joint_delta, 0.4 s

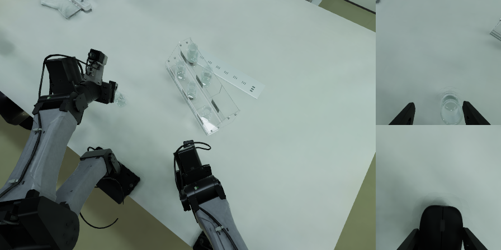R joints 57 81 45 -40 3 11, 148 -8 46, 16 17 -97, 72 -69 0, 55. L joints 43 53 34 -28 10 20, 216 402 128, 59 33 -73, 37 -92 -12, 63. Camera 104 -17 698, 25 18 -95, 58 -81 0

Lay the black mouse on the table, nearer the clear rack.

R500500500500500500489 L497495485505511507499
